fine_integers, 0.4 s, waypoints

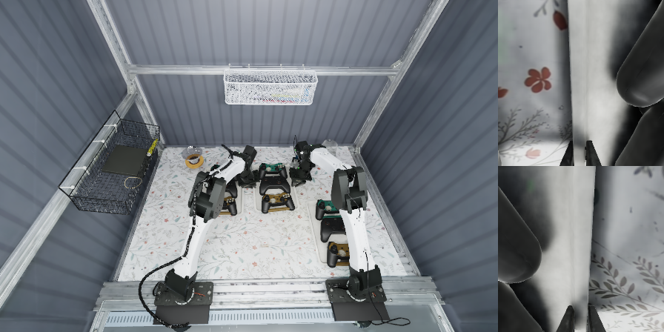R 465 -158 18, -2 23 -97, 2 -97 -23, 11. L 456 46 20, 9 -31 -95, 4 -95 31, 10. Camera -118 78 867, 64 -1 -77, -2 -100 0
46478,-15830,1845,-29135,-386,260,1079,45553,4619,2005,28233,726,1175,962

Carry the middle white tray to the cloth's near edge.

46454,-15929,4593,-29256,-462,72,0,45652,4672,4994,28182,728,1502,0
